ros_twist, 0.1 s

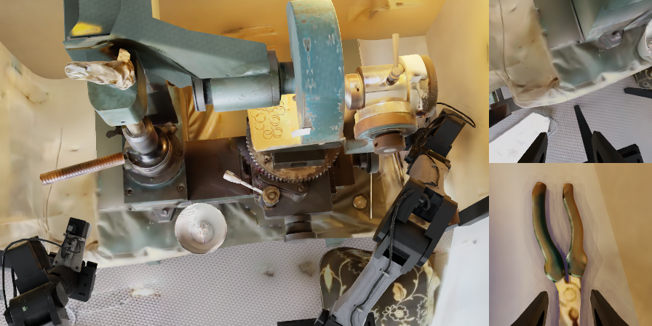R 463 -516 -14, 64 -17 -75, -15 -98 10, 44. L 187 251 160, 38 -14 -91, -35 -94 0, 45. Camera 35 -55 1367, 26 -3 -97, -10 -99 0

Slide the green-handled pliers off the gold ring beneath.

right_twist: {linear: {x: 0.008, y: 0.003, z: -0.038}, angular: {x: 0.06, y: 0.08, z: -0.05}}
right_gripper: {position: 0.044}
left_twist: {linear: {x: 0.000, y: 0.000, z: 0.000}, angular: {x: 0.00, y: 0.00, z: 0.00}}
left_gripper: {position: 0.045}
